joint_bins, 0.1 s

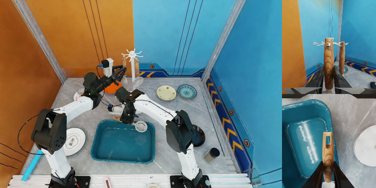R joints 45 117 105 -64 -9 -30, 295 31 125, 5 27 -96, 97 -24 -2, 23. L joints -20 108 76 47 30 -9, 487 38 354, 61 -76 24, -78 -63 1, 23. Camera -124 -54 868, 64 0 -77, -1 -100 0

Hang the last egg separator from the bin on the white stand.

123 124 124 132 123 127 50 128 128 127 128 128 128 54
